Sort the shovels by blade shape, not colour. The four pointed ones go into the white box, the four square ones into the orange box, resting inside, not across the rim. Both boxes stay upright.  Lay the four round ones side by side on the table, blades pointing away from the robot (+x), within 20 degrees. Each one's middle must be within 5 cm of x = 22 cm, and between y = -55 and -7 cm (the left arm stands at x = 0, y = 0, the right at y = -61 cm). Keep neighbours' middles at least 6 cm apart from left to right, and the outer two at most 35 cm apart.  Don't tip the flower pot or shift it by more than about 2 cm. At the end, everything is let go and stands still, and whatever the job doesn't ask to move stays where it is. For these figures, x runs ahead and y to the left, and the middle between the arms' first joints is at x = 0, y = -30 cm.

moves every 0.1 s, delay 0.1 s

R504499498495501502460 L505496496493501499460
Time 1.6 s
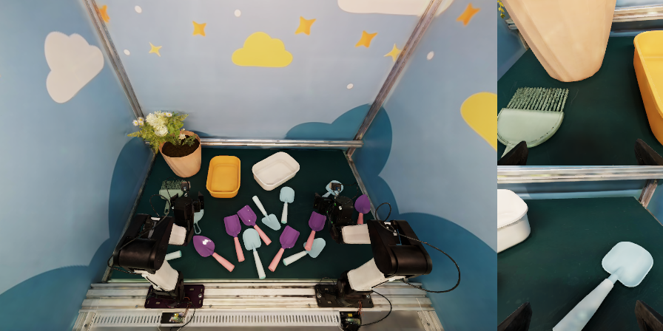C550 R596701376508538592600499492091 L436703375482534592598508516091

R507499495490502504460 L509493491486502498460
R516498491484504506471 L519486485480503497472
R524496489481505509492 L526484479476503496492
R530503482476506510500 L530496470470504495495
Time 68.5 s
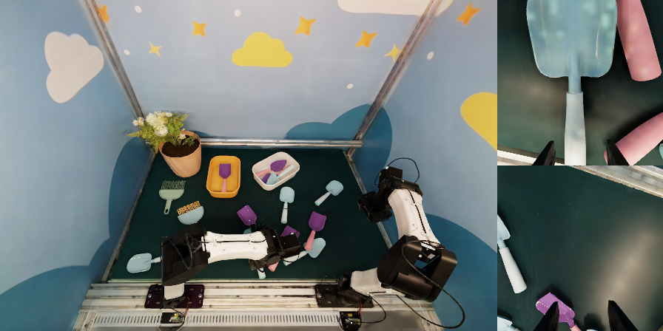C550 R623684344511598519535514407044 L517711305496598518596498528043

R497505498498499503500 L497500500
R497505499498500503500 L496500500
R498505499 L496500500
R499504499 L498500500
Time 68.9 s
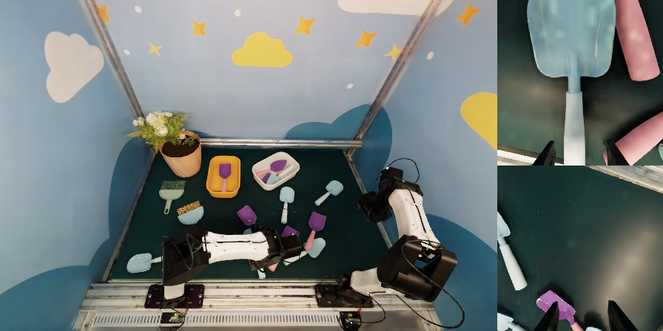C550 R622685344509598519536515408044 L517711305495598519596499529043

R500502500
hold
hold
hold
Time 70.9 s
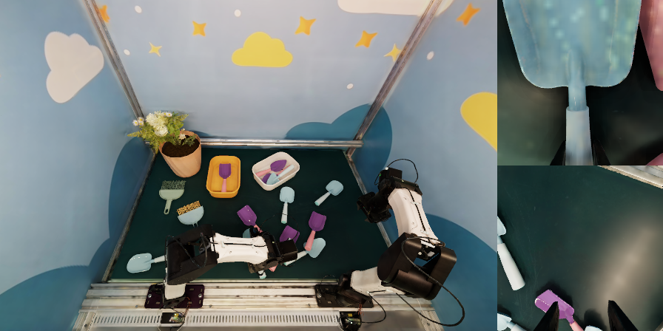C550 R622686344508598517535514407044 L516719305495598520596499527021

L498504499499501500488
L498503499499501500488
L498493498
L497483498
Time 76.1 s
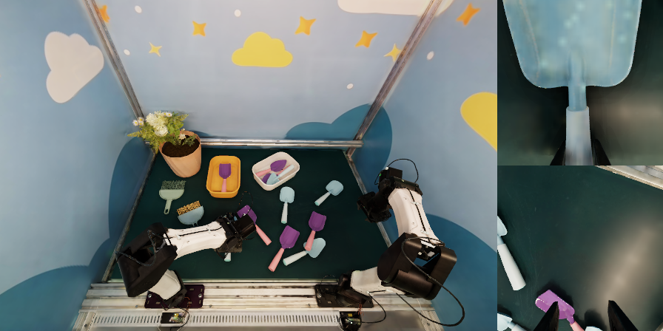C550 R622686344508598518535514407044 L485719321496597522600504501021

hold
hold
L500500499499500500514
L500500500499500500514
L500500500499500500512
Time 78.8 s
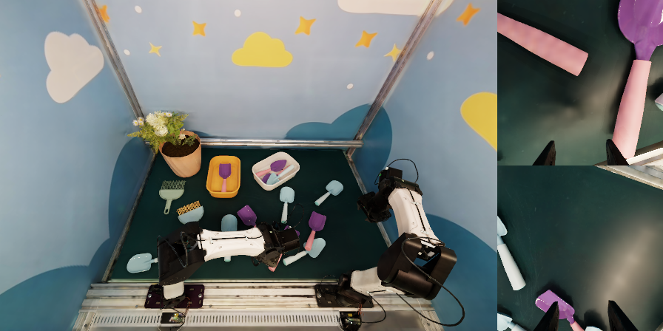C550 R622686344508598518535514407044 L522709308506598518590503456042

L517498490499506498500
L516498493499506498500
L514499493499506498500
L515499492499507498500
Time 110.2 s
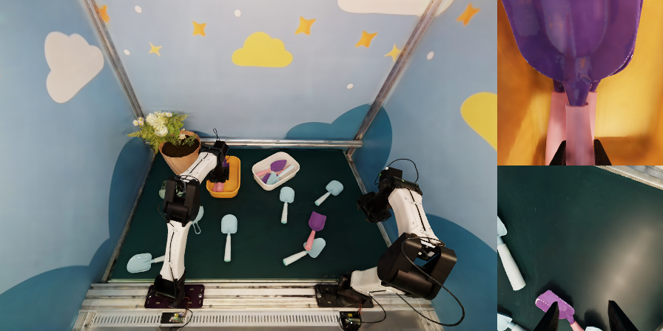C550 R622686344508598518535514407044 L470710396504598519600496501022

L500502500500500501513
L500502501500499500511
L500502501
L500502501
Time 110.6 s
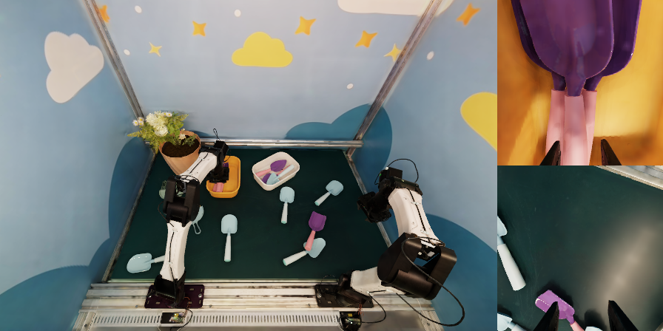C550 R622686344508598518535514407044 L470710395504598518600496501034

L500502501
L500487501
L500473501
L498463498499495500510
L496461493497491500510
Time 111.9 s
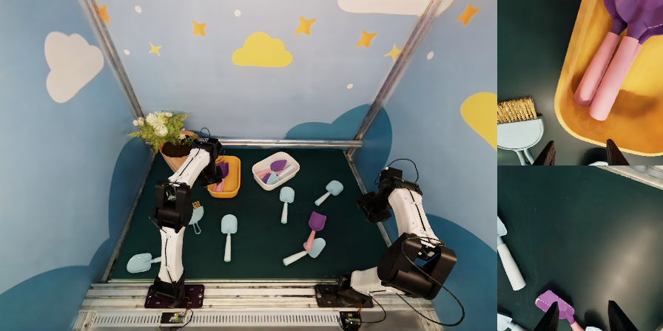C550 R622686344508598518535514407044 L462697379499600506593498538043

L475492460498475500500
L475493461499475501500
L475494462500476501500
L475494462500477501500
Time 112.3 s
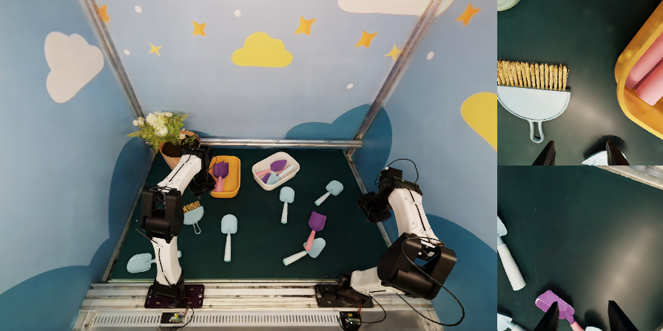C550 R622686344508598518535514407044 L455698366497600500581502558043

L475496462500477502500
L475497462500477502500
L476499461500477503500
L476500460500477503500
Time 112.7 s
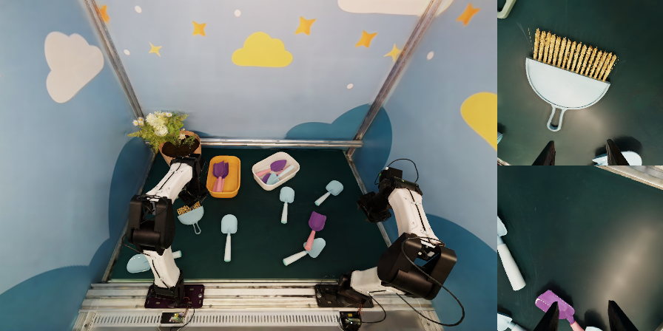C550 R622686344508598518535514407044 L448699355496600497567505574043

L476500460499478504500
L476501460499478504500
L475502460499478504500
L475504458499478505500
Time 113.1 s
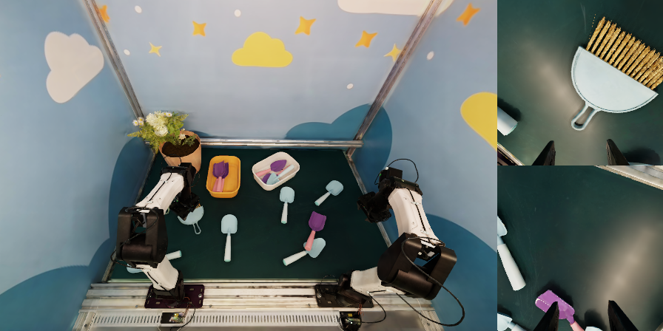C550 R622686344508598518535514407044 L441701343494600493549509587043

L475504458499478505500
L476505458498478505500
L476506458498477506500
L477507458498477506500
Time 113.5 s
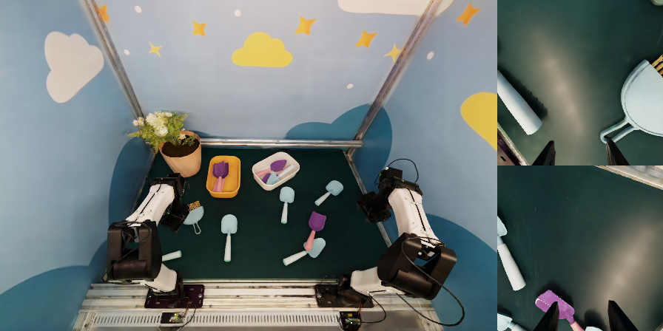C550 R622686344508598518535514407044 L433703331492599489529513595043

L477507457498477507500
L478507460498478507500
L484504470499484506500
L487504474499486506500
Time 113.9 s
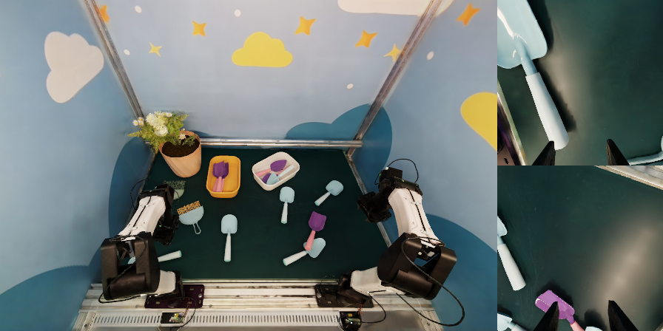C550 R622686344508598518535514407044 L427706320490598484506516598043

L488504476499487506500
L488504475498486505500
L490503477498488505500
L493501482498491504500
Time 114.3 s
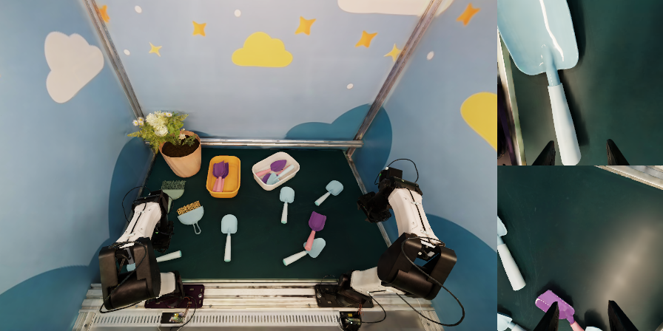C550 R622686344508598518535514407044 L423708314488598482492517598043

L494502483498491504500
L494502484498491504500
L495502483498490504500
L495502483498489505500
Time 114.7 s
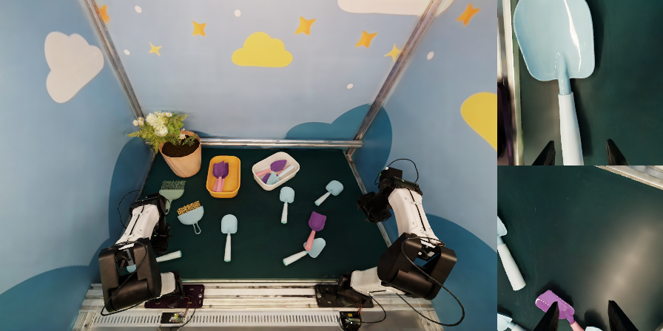C550 R622686344508598518535514407044 L421709312487597480484518597043

L495502483499489505500
L496501484499491504500
L498500487499493503500
L499499490499496502500
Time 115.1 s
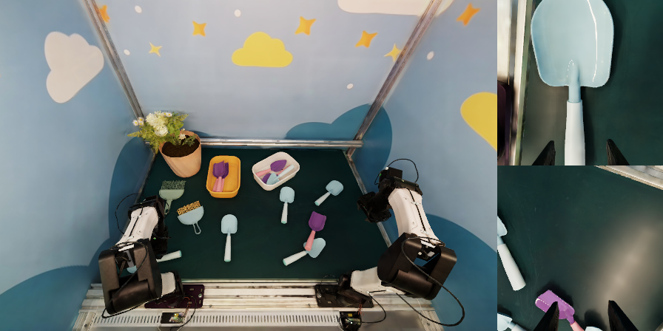C550 R622686344508598518535514407044 L420710310486597479475518595043

L499499490498497502500
L500499490498498501500
L500499490
L500499491
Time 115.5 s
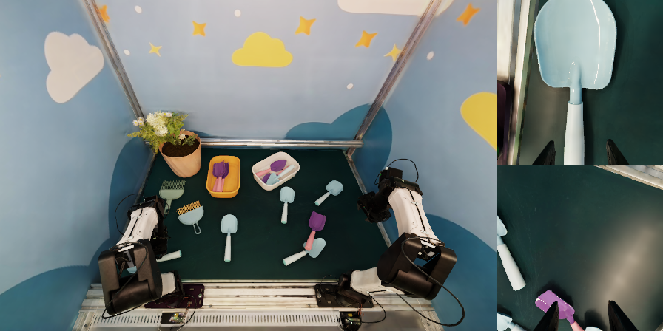C550 R622686344508598518535514407044 L420710309486597479473517595043

L501498492
L501499494
L501499495
L501500497
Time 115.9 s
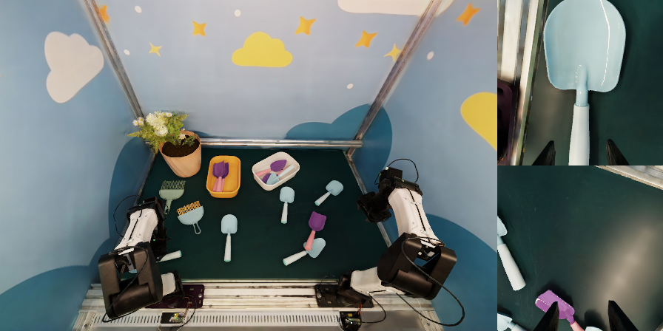C550 R622686344508598518535514407044 L419710308485596478472518594043

hold
hold
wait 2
L501499501507502502500
L503497501514504503500
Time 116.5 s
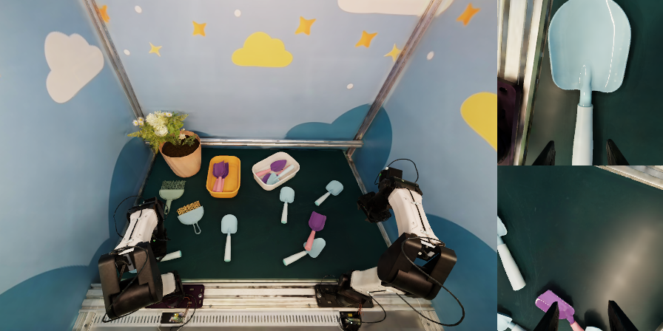C550 R622686344508598518535514407044 L420710307485596477472518594043

L504499502520506505500
L504502507523507505500
L504508509523508505500
L504510512523509505500
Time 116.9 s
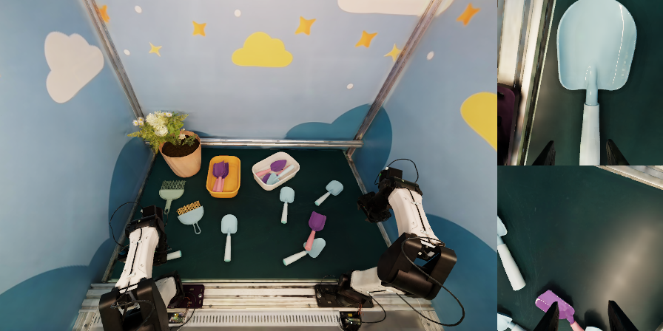C550 R622686344508598518535514407044 L421710304479598494473500596043

L503515514518508503500
L502518516512507502500
L500516518508506500500
L500513518507505500500
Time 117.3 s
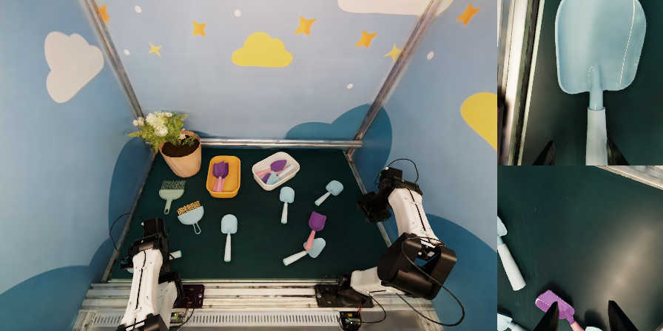C550 R622686344508598518535514407044 L422715303475597509477486596043

L499508518506505500500
L501508514505504500500
L501506511504504499500
L501504511503504499500
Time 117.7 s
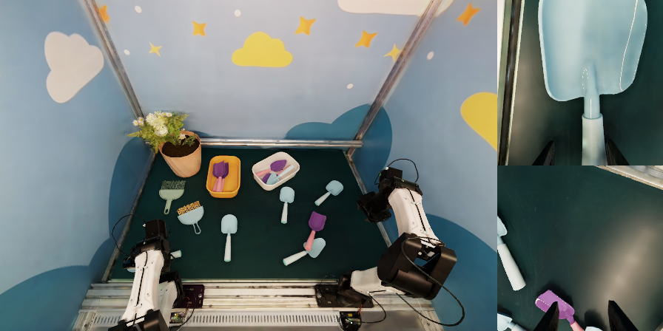C550 R622686344508598518535514407044 L421719305475596512478483596043

L502502510503504499500
L502502510503504499500
L502501510503503499465
L501501509503503499465
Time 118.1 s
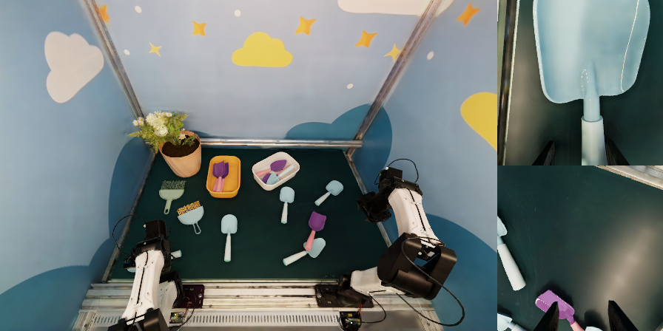C550 R622686344508598518535514407044 L421719306474596513478482596035

L502501507502503499482
L503502504501503498490
L503502504500503498490
L503502504500503498490
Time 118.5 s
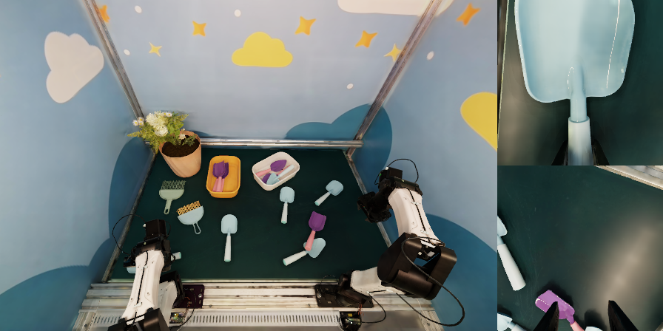C550 R622686344508598518535514407044 L421719306474596514479480596020

L503491504
L503481503
L502468504
L501456505
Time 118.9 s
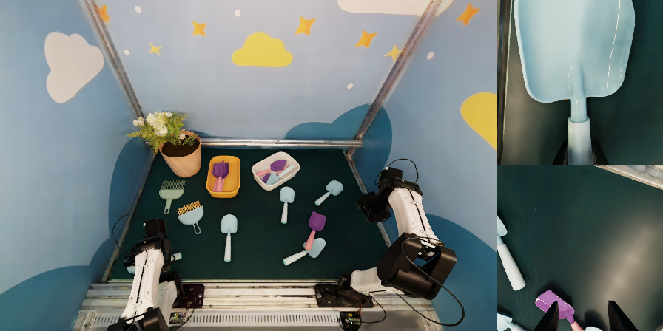C550 R622686344508598518535514407044 L422717306476596512480483596020

L499465506503501501490
L499479502
L500492499
L500493501
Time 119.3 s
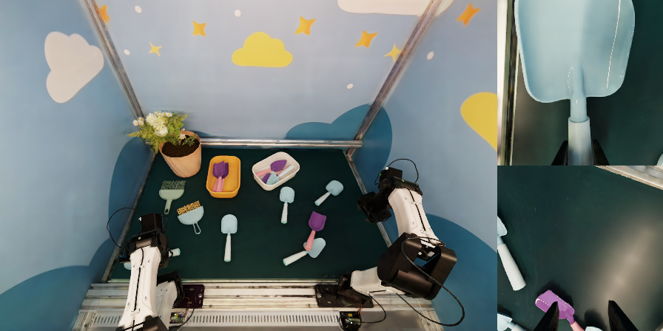C550 R622686344508598518535514407044 L422709307477596513480482596020

L498493504
L498492505503500502490
L498493506503500502490
L498494505503500501490
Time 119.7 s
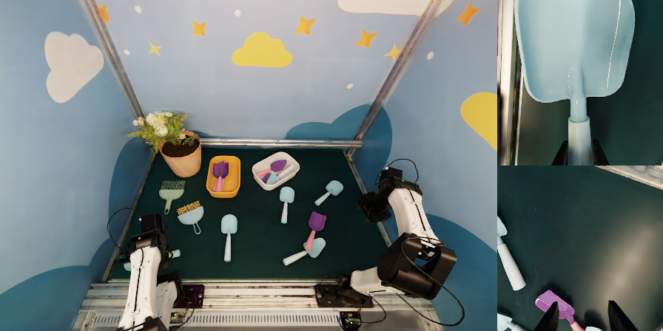C550 R622686344508598518535514407044 L422709306477596513481483597020

L498496504
L498498502
L499499502
hold
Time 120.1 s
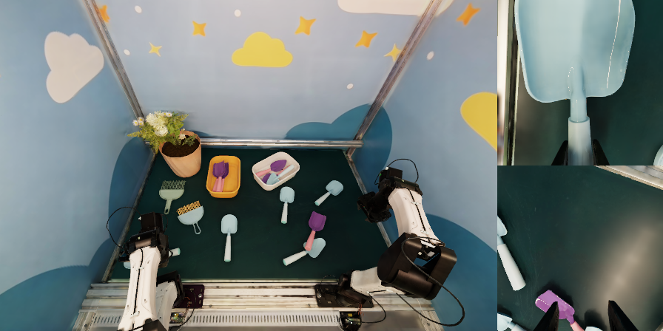C550 R622686344508598518535514407044 L422708307476596515482481596020

hold
L505498502499507500490
L512497504497515499490
L523496505496522499490
L532497505494525498490
L540499503493526497490
L542500502493524497490
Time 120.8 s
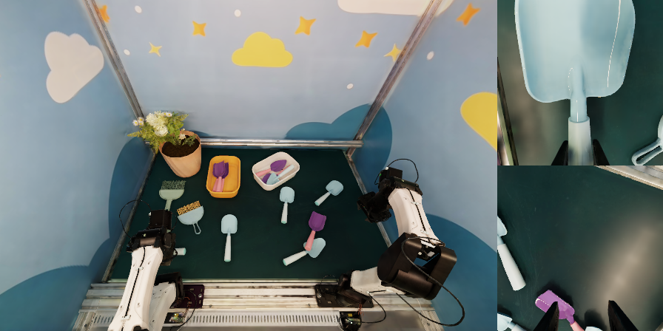C550 R622686344508598518535514407044 L429706310480596519505482598020

L543501502493522497490
L543501502494520498490
L543502503495518498490
L543501504496517498490
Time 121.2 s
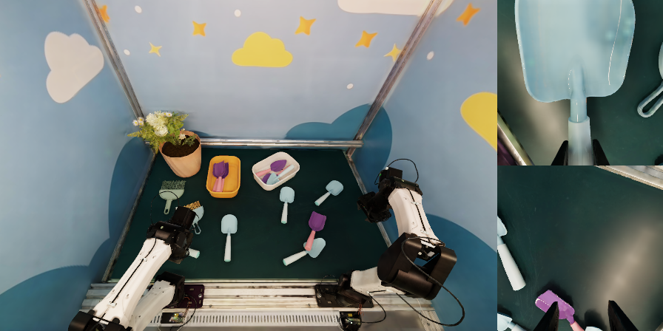C550 R622686344508598518535514407044 L444705312488598518536487593020

L542501505497517498490
L543501508498517497490
L544502508498518497490
L545502509499519497490
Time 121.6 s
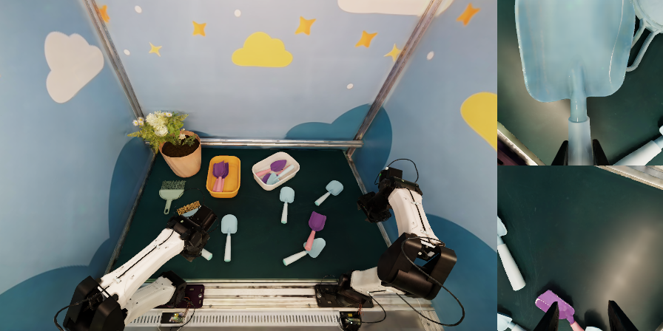C550 R622686344508598518535514407044 L457705314492598516556491582020

L546503509499520497490
L547502509500521497490
L547504509500522498490
L547504508500524498490
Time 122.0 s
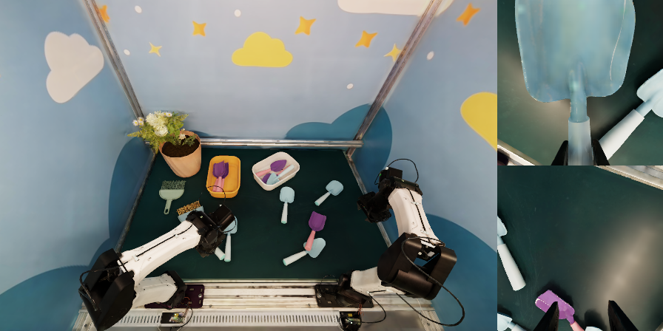C550 R622686344508598518535514407044 L472706317497599516572491568020

L546505508500524498490
L546506508500525498490
L546507508501526498490
L546509508501527498490
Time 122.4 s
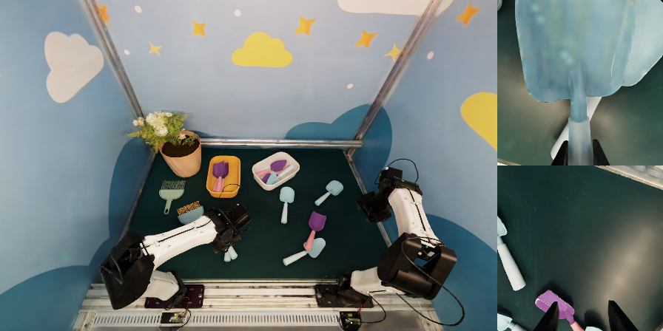C550 R622686344508598518535514407044 L486707320502599517587489549020

L545510508502528498490
L541511507502527498490
L531510504502522498490
L525511503502520499490
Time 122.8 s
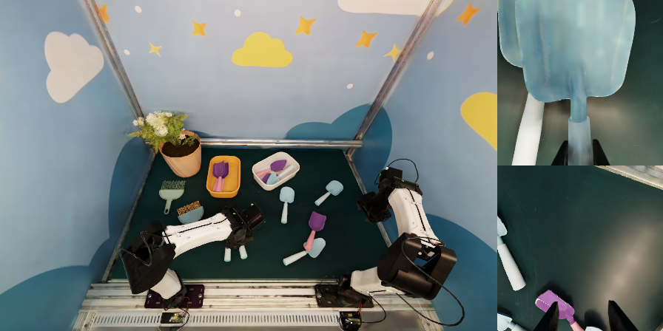C550 R622686344508598518535514407044 L498709322508598517596488525020

L522512502502518499490
L521512502502517499490
L516510501501514499490
L511510501501510499490
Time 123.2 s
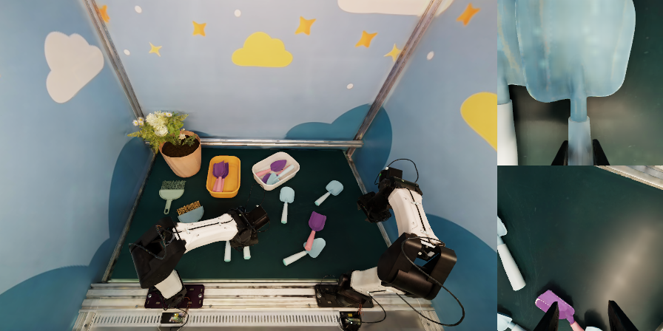C550 R622686344508598518535514407044 L504712323511598518599487509020

L508511500500508499490
L506513499500506499490
L504515498499505500490
L502517496499505501490
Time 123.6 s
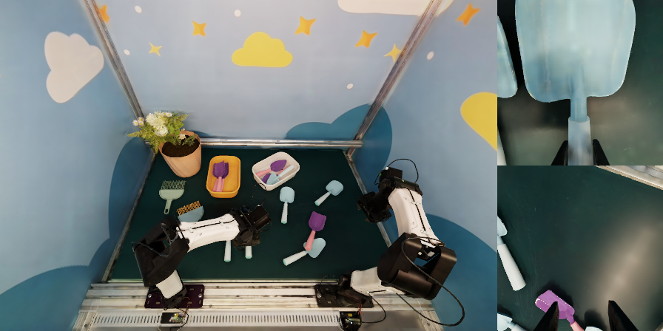C550 R622686344508598518535514407044 L506713324514597519599485502020

L500520495498505501490
L498518494498504501490
L498514494498503501490
L498511495
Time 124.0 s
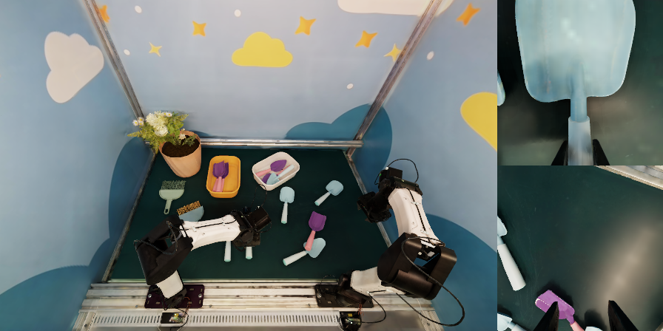C550 R622686344508598518535514407044 L507716325515597519599485499020

L498510495
L498510495
L497510494498501502490
L497509495
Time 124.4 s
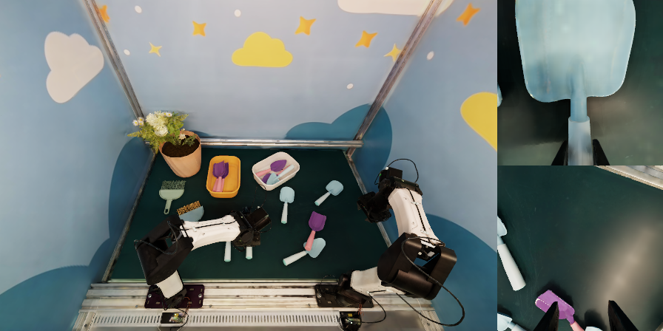C550 R622686344508598518535514407044 L507716325516597519599484499020

L498506496
L500503498
L500501499
L500501499
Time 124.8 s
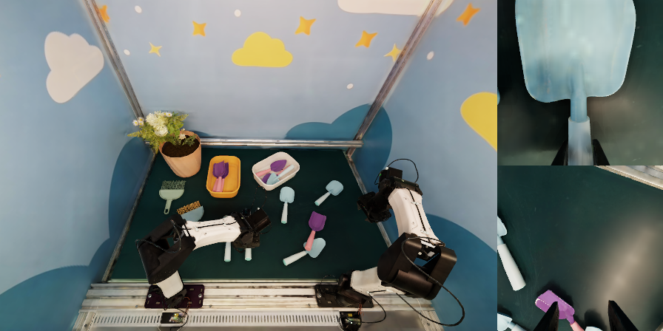C550 R622686344508598518535514407044 L506718324514597518599486499020

L500501499
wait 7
L500501499500500500516
L500501499500500500516
L500500499500500500512
L500498502
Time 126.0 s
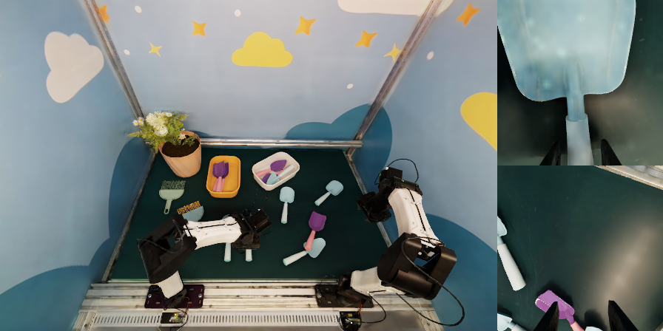C550 R622686344508598518535514407044 L506719323514598517599486498034

L500497503
L500497503
L500483503
L500470503
L505464503502502499510
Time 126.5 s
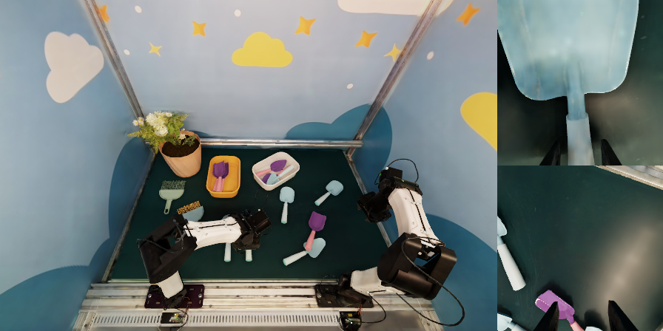C550 R622686344508598518535514407044 L506719322513598516599487498034

L509462503503504499510
L518468501504506500505
L525473498504508502500
L533479498505509503500
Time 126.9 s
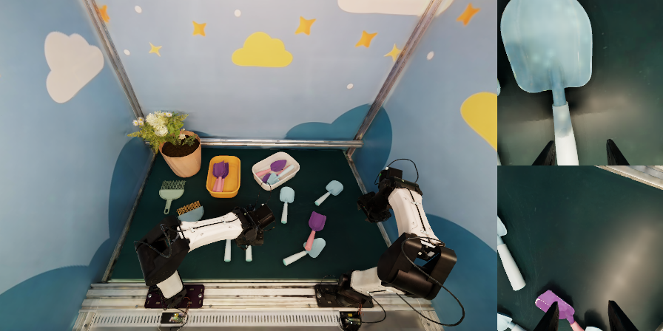C550 R622686344508598518535514407044 L511709323517597518599484494043

L535486500505509504500
L534492501505508505500
L534493501505508505500
L535493502506508504500
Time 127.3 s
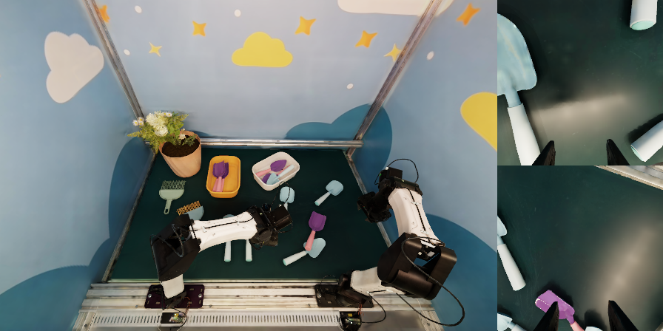C550 R622686344508598518535514407044 L525705323518596520597485483043

L536493502506508504500
L536495502506508504500
L537496502506507504500
L536498502506507504500
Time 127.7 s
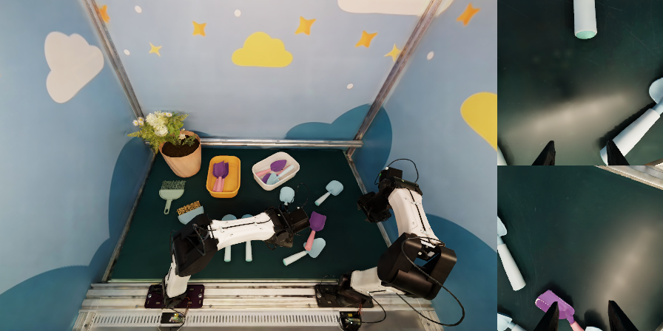C550 R622686344508598518535514407044 L538703323519595523596487474043

L536498502506507505500
L535499502506508505500
L535500502506508505500
L532502501506508505500
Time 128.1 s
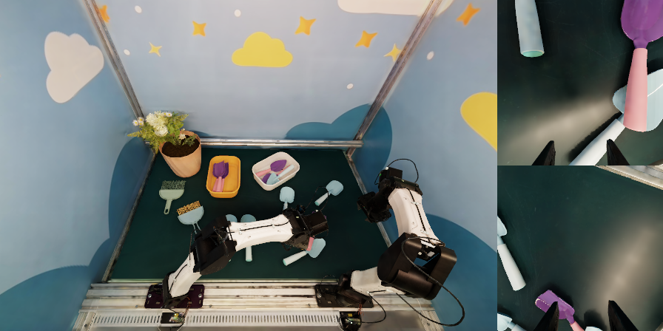C550 R622686344508598518535514407044 L553703323520594526593489466043

L529504501506508506500
L520504502505506506500
L515505502505505506500
L510505502504505505500
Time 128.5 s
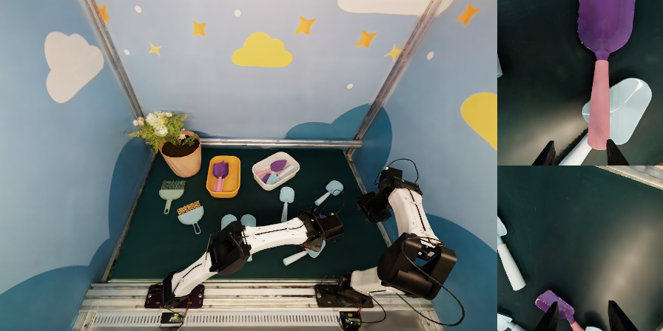C550 R622686344508598518535514407044 L564704322521594528591492458043

L509505502504504505500
L508505501504504504500
L507504501504503504500
L505504501504503504500
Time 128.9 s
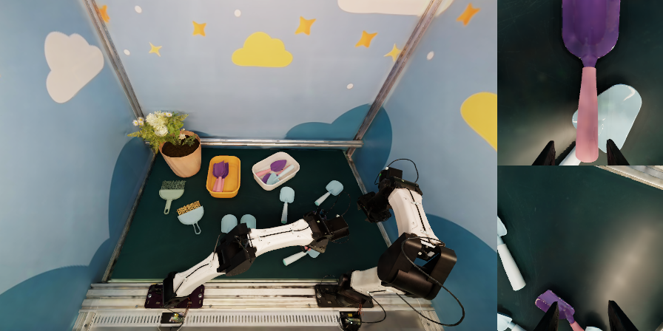C550 R622686344508598518535514407044 L568705323520593529589495455043

L504502502503502503500
L502504502503503503500
L502506502503503504500
L503507502504503503500
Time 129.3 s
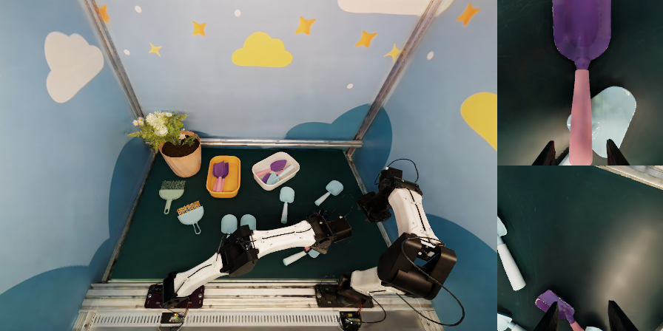C550 R622686344508598518535514407044 L570706323520593530588496452043

L502506502503502503500
L500505501503501503500
L500503502502501502500
L500502502
